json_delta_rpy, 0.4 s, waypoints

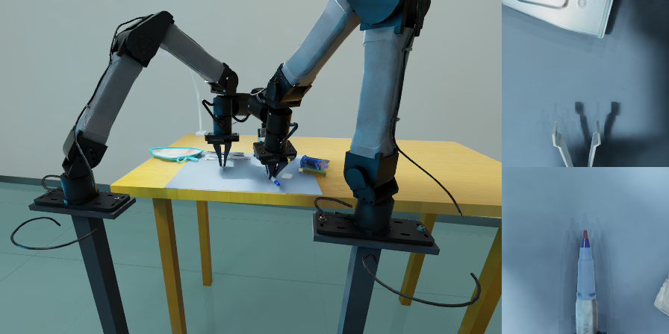R 219 -98 23, 27 11 -96, 43 -90 1, 10. L 291 62 23, -13 0 -99, 23 -97 -3, 9. Camera -464 -164 307, 92 17 -36, 18 -98 0

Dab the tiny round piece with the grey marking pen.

{"right": {"position": {"x": 13.4, "y": 12.4, "z": -7.7}, "rotation": {"roll": 1.6, "pitch": -1.9, "yaw": 0.4}, "grip": 0.07}, "left": {"position": {"x": -3.1, "y": 0.3, "z": -8.2}, "rotation": {"roll": -1.1, "pitch": 1.2, "yaw": 0.5}}}
